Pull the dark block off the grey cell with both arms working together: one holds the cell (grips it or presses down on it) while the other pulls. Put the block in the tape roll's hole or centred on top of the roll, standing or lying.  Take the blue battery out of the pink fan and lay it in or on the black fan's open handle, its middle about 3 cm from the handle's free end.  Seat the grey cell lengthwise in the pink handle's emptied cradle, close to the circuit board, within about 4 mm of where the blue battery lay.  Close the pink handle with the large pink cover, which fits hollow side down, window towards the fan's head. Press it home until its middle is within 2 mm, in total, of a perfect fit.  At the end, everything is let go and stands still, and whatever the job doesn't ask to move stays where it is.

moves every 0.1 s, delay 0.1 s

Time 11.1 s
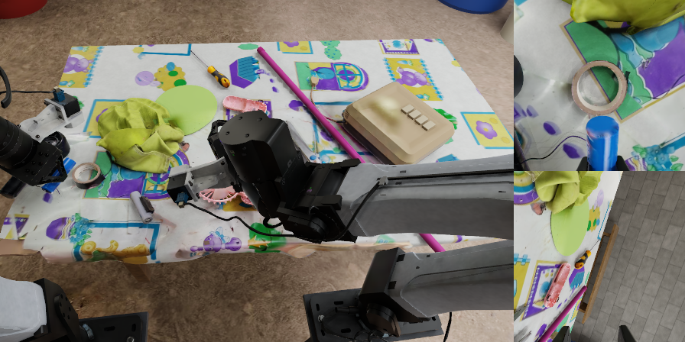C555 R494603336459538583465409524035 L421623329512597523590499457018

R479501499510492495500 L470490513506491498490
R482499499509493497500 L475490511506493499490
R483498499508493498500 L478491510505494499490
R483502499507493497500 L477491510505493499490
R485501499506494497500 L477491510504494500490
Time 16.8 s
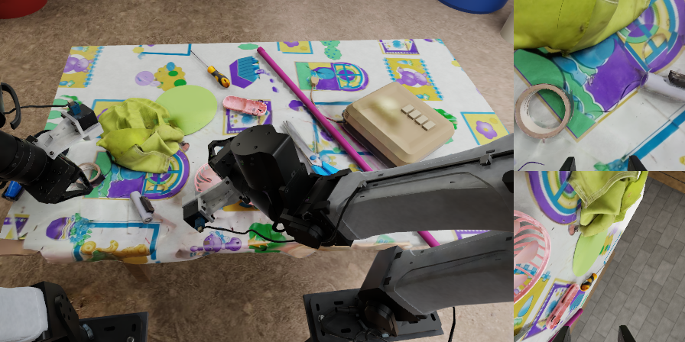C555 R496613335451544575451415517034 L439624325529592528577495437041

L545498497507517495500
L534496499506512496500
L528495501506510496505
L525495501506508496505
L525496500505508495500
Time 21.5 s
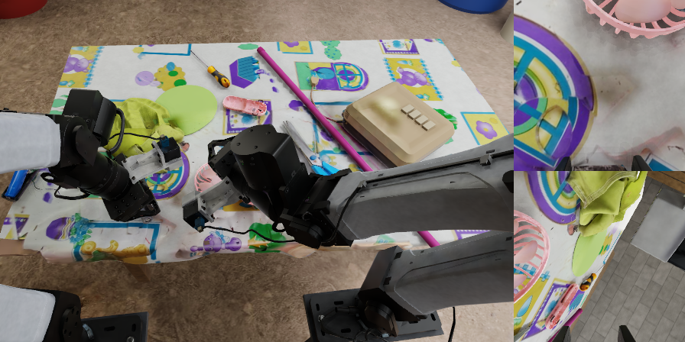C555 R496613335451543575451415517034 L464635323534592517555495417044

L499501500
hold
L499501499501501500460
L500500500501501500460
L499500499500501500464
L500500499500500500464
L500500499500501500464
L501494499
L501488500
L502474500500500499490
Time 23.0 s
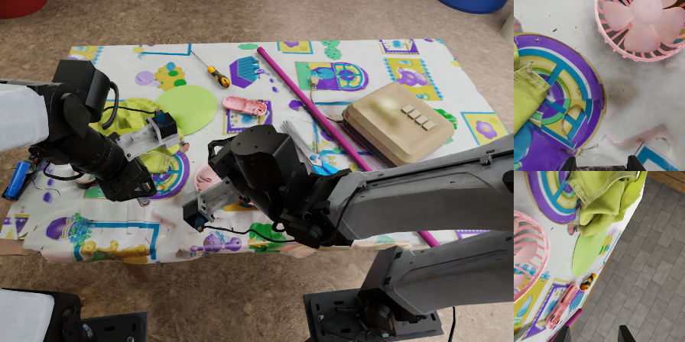C555 R496613335451543575451415517034 L464624328534592517563491423037

L507491506481477496490
L507490509482476496490
L507488511483475496490
L508488511483475495490
L509488510483475495490
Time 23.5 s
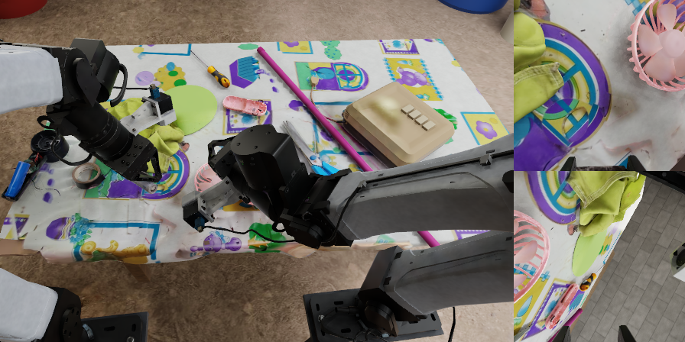C555 R496613335451543575451415517034 L465623332534594507581475447037

L510488510483476494490
L510488510483476494490
L511487510482476494490
L510487509482475494490
L510487509482475493490
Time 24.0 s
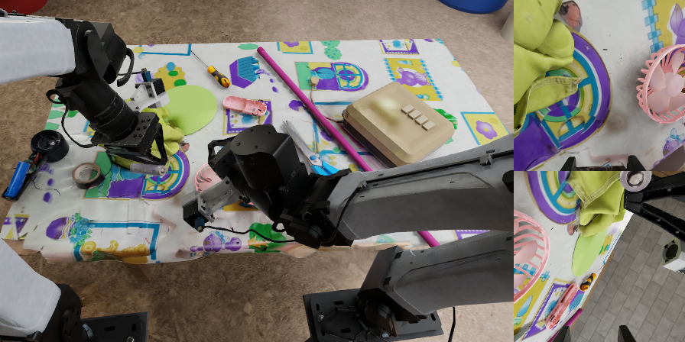C555 R496613335451543575451415517034 L466621338537593501591465477037

L510488508481475493490
L510488509481475493490
L509488509481474494490
L509487508481474494490
L509486508481474494490
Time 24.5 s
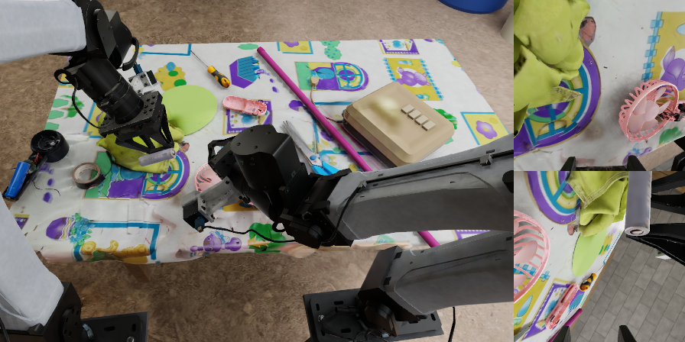C555 R496613335451543575451415517034 L468620343542591495590459511037

L509487509481474494490
R489496500503500500500 L508488508481476494490
R480493500506500500500 L507489506482478494490
R474490500508500501500 L507489504484481495490
R479484503508501503500 L506490500488486496490
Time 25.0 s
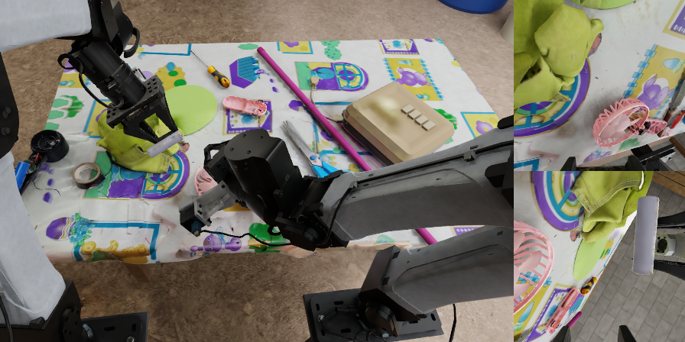C555 R492615333450544575448416515034 L469618347548587491582459541037

R482479506508502505500 L506490500490489496490
R484479506508502504500 L505491500491490496490
R483483505507502503500 L505491501491491496490
R484485504507501503500 L504492501492491497490
R486486504506502503500 L504493501492492497490
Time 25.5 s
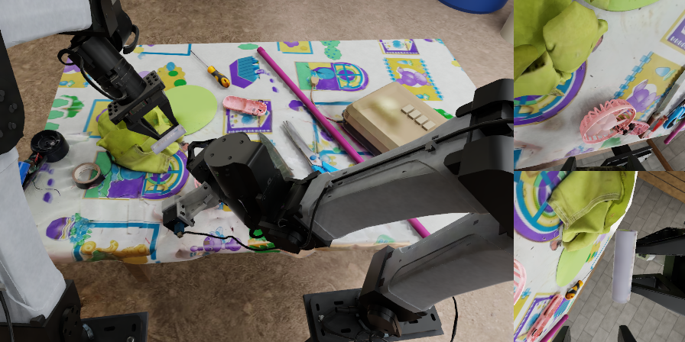C555 R486612334449538577450414509034 L470617348551586490576461552037

R487486504506502503500 L504493500493493497490
R486486503506501503500 L504493501493493497490
R487486503505501503500 L504493501493493497490
R490488503504501502500 L504492500494495497490
R492488503504501502500 L504493499495496497490
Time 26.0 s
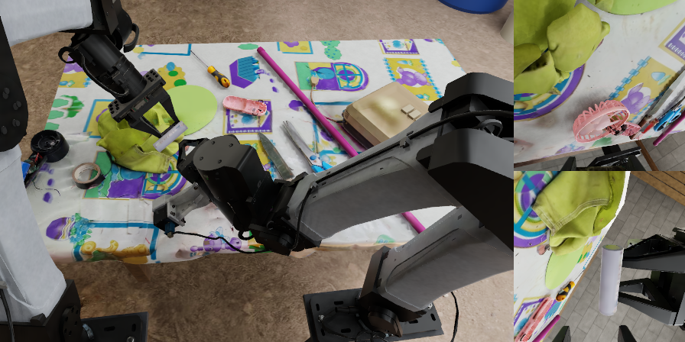C555 R483611334449535579450413506034 L470617349552585490572463558037

R494490503503502502500 L503493498495497497490
R495492502502501502500 L503494498496497498490
R495492502 L503494498496498498490
R495492502 L502495498497498498490
R495493502 L502497498497499499490
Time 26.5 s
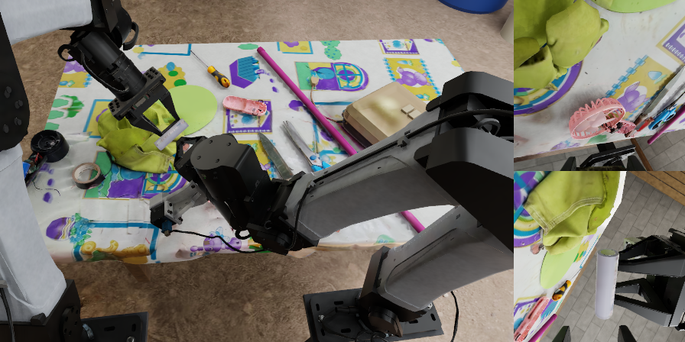C555 R482609334449533580451413505034 L471615349553584489570463561037

R497496501 L501499498
hold
hold
hold
hold
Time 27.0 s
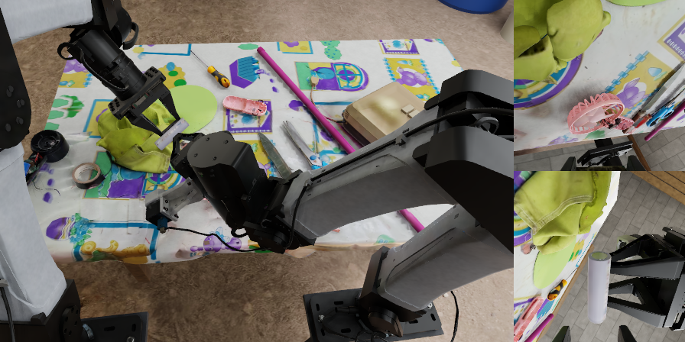C555 R482608335449532580452412504034 L471615348554583488570464562037

hold
R495502506498498500500
R491504513497496501500
R488505517496495502500
R489506517496495502500
R489505512497496502500
R489503508498496501500
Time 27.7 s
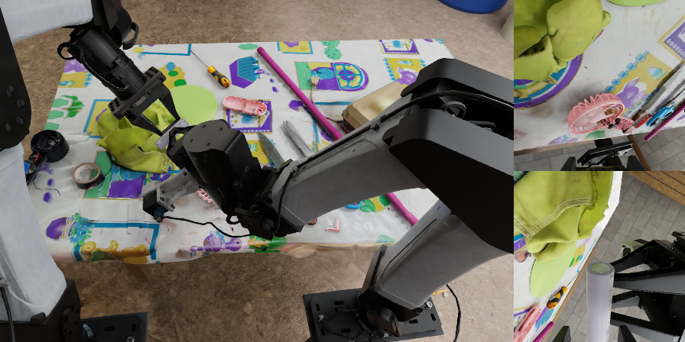C555 R478610340447534578453412506034 L471615348554583488570464562037

R491502507499497501500
R493502508
R497502507
R499501505
R500500503
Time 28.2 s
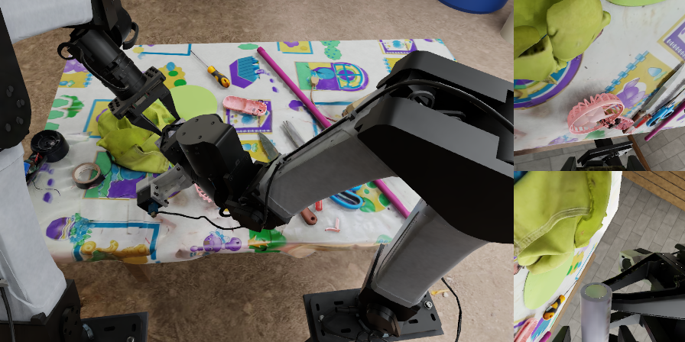C555 R475611342446534577453412506034 L471615348554583488570464562037

R500500502
R500500502
hold
hold
hold
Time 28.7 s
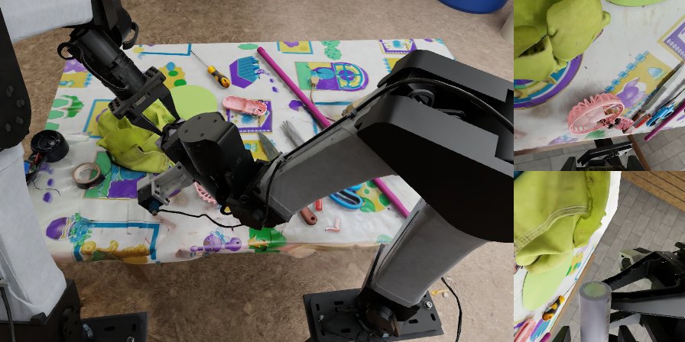C555 R476611342445534576453412506034 L471615348554583488570464562037

R500500500500500500465
R500500500500500500465
R500500500500500500482
R500500500500500500482
R500500500500500500482
L498501503
L496503506
L495504508
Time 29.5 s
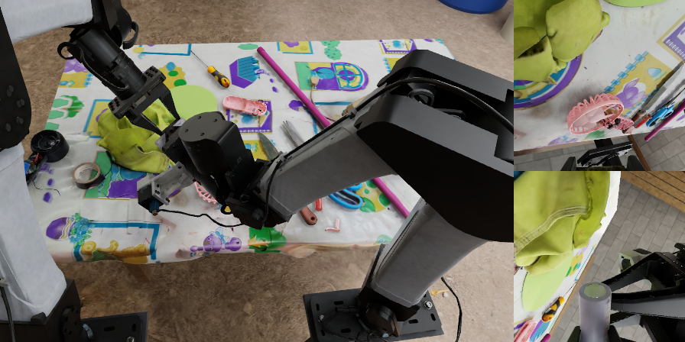C555 R476611343445534576453412506018 L471615349554583488570464562037

L493506509
R504499495498501500490 L486509514
R508498492497503500490 L481512518501500501490
R516501490491508499490 L470509509504500508490
R523502488486513498490 L462505497505500515490
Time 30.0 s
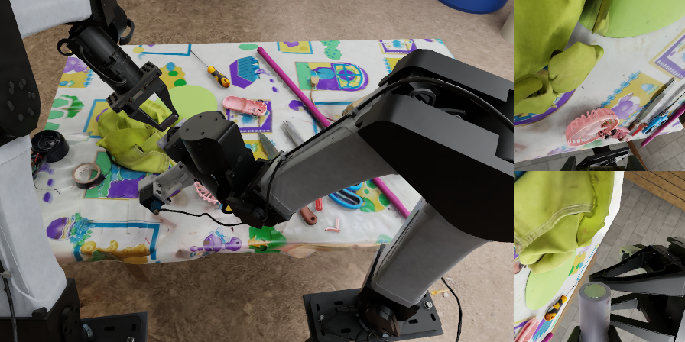C555 R477611342446536576453412509018 L466618355554584490569464563037

R530507488482517497490 L458501486508500520490
R533511490479520496490 L456495481510500523490
R534514490478522495490 L454492481513500525490
R536515489478522494490 L453494485514500526490
R537516487478522494490 L452501485514499527490
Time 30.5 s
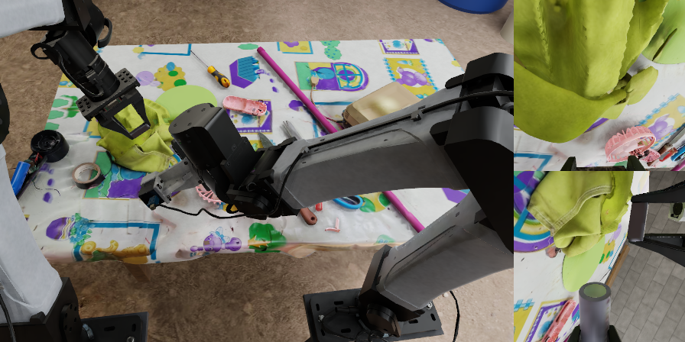C555 R484612339462554575456418536018 L452618348532595498575476561037

R539516486478522494490 L451506486513499527490
R540514485478522494490 L450508487513499528490
R541513485478522493490 L449508490514499528490
R542511485478523493490 L449510491515499528490
R542511485478523494490 L448511491515499528490
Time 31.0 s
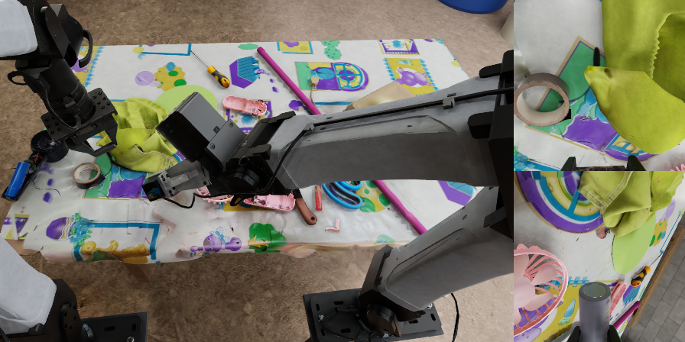C555 R493615335481573565463433565018 L437622340504600509579491561037

R542513484478522494490 L461505498512499522490
R542516482477521493490 L473498505510500515490
R541517480476521492490 L484494510508501510490
R540517480475521492490 L489494506506501507490
R540515479475521492490 L491495502504500505490
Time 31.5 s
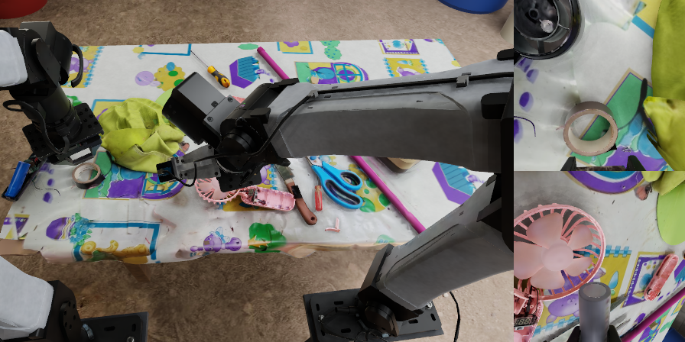C555 R503617333498588548481452586018 L429624339489598517579498561037

R540514478475520492490 L492496500503500505490
R539513476475520492490 L494496500502500504490
R539512475475519492490 L496498500
R537511475476518492490 L498499500
R534509475478516493490
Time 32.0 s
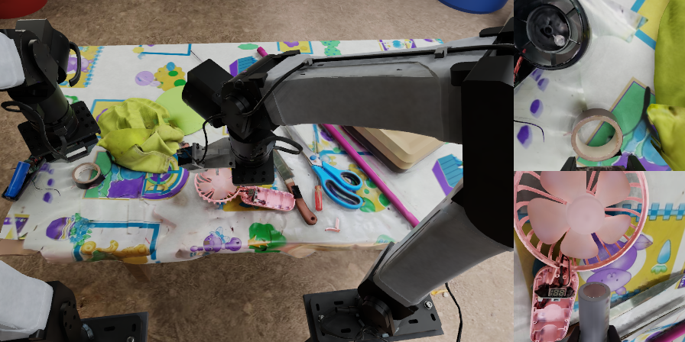C555 R513621331510596524501475597018 L427623339485597519580500560037

R529507476480514493490
R523504478485510494490
R520503480487508494490
R519502481487507494490
R520502482487508494490
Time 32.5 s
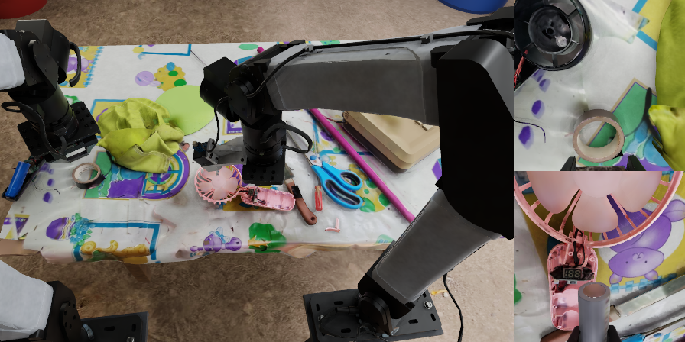C555 R517623329514599510512489599018 L427623339485597519580501560037

R521502483487508494490
R521501482487508494490
R520501482487507494490
R517500482489505495490
R514499483491503495490
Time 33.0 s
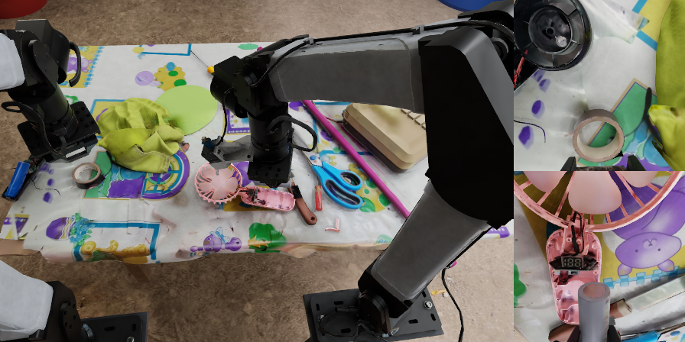C555 R521624328515599501520496598018 L427623339485597519580501560037

R512498483492502495490
R512498484493502495490
R512498485493502495490
R512498485493502495490
R511498486494502495490
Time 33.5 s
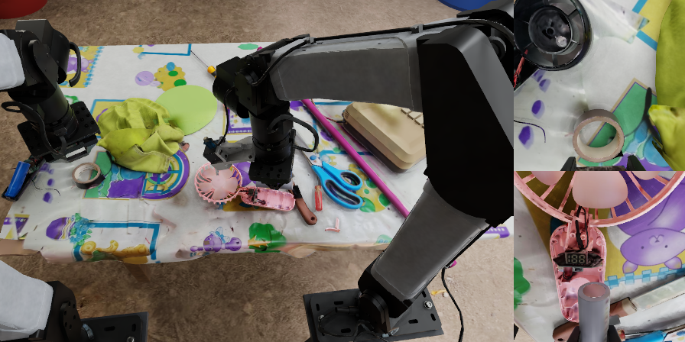C555 R521624327516599498521498598018 L427623339485597519580501560037

R509498489495501496490
R507499493497501497490
R504499496
R502500498
hold
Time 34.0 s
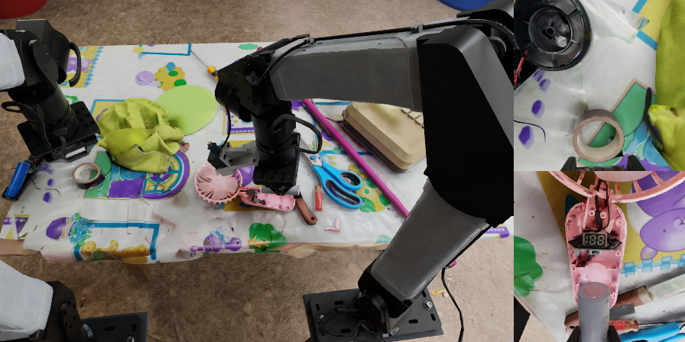C555 R524624324519598494522502598018 L427623339485597519580501560037

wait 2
R499505501501500502490 L500509500
R498509501501500505490 L499517500
R497513502502501506490 L499521501
R496515502502500507490 L498521503
R493512503503500507490 L498518506
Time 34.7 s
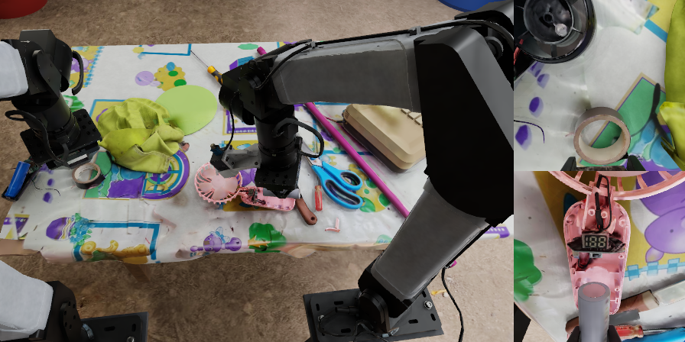C555 R524627324517598493524503597018 L427626337485597519580501561037

R492510504503499506490 L498518506
R492508504503499505490 L499514505
R493507503503498504490 L499511504
R494508502502498503490 L499509504
R495509501 L499509503
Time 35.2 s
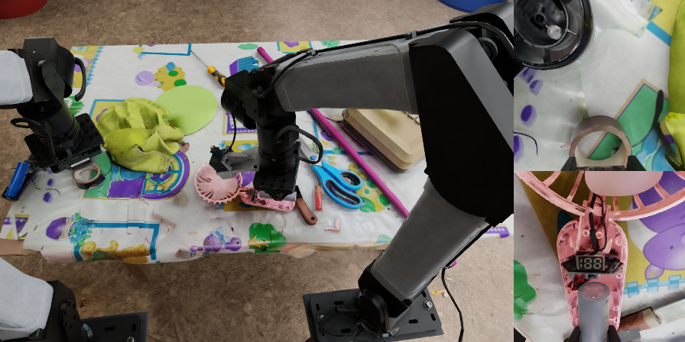C555 R523629324513599495525502597018 L427629338485597520580500561037

R494509501 L499509502
R495510500 L499509501
R496510500 L499507501
R497508499 L500504501
R497506499 L500501501501500499514
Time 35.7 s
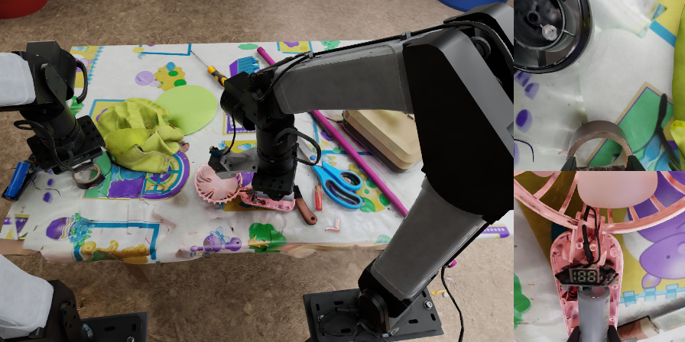C555 R522631325512599495525501597018 L426631339485597519579500561037

R498506499 L500500501501500500511
R498506498 L500500500500500500509
R498506498
R498505498
R498503499
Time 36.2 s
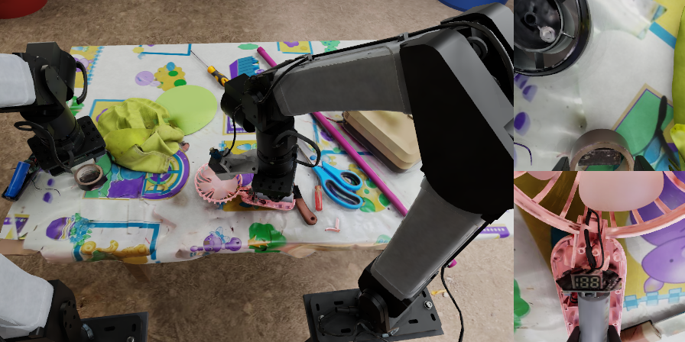C555 R522632325512599495525502597018 L426631339485597520579500561047

R498501500500499500514
R499500500500499500510
R500500500500500500509
hold
hold
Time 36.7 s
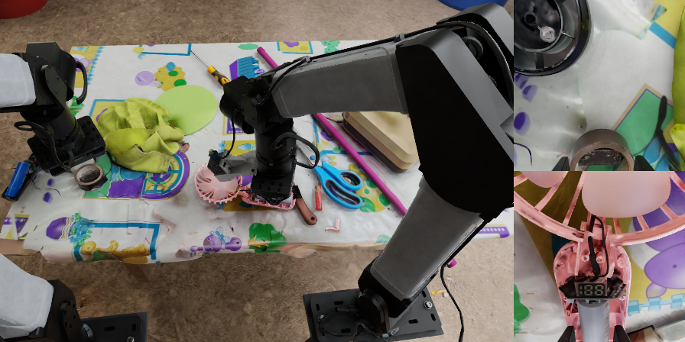C555 R521632325512599496524502597028 L426631339485597520579500561047

hold
L501484499500501500500
L503469498501502499500
L503470500
R500494500 L515472495506508498500
R500489500 L527479487507515496500
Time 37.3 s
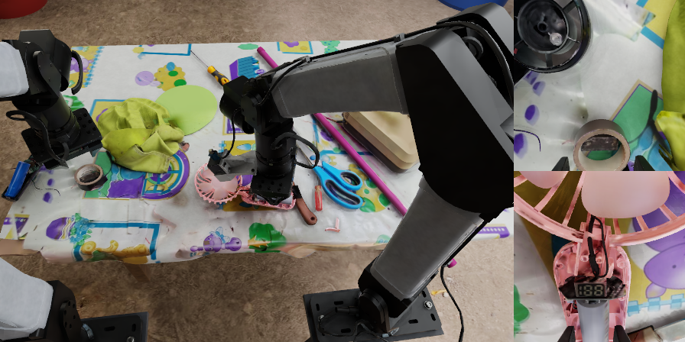C555 R521632325512599496524502597028 L427624339486597521580499559047

R499475502 L538485481509520494500
R498461505 L543488480509523493500
R493464520501501505505 L540492484509521494500
R492474530501502507505 L535493489509519494500
R492485536500503508500 L531494492510517494500
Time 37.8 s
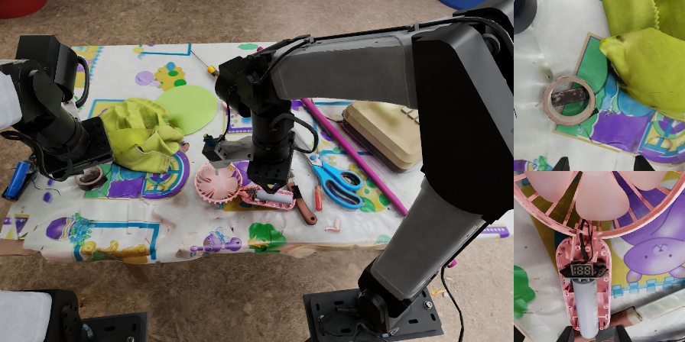C555 R518623330508600497524501597032 L441620331498595531592489537047

R492494540499503508506 L530493493510517494505
R489498541499502509506 L530492494510517495505
R487498543500502510500 L531491494510517495500
R490497531501501508500 L522493498508512496500
R489497533502501509506 L522494497508512495500
